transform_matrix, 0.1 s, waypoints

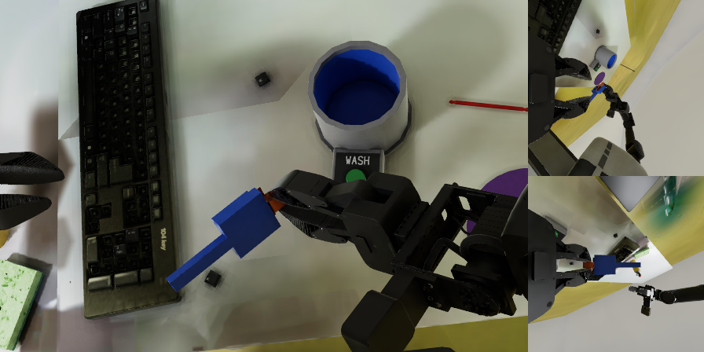R 317 -106 175, 42 78 -47, 54 19 82, 16. L 348 132 237, -11 -99 -10, -83 4 55, 39. Camera 117 -222 849, 31 18 -93, -9 -97 -22
right matrix: -0.726 0.543 0.422 0.317 0.598 0.195 0.777 -0.106 0.340 0.817 -0.466 0.175; gripper: 0.016
left matrix: 0.543 -0.833 -0.107 0.348 -0.140 0.036 -0.989 0.132 0.828 0.552 -0.097 0.237; gripper: 0.039

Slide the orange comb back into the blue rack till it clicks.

right matrix: -0.446 0.836 0.319 0.306 0.759 0.165 0.630 -0.130 0.474 0.523 -0.708 0.135; gripper: 0.000
left matrix: 0.548 -0.830 -0.106 0.347 -0.139 0.035 -0.990 0.131 0.825 0.557 -0.096 0.237; gripper: 0.040
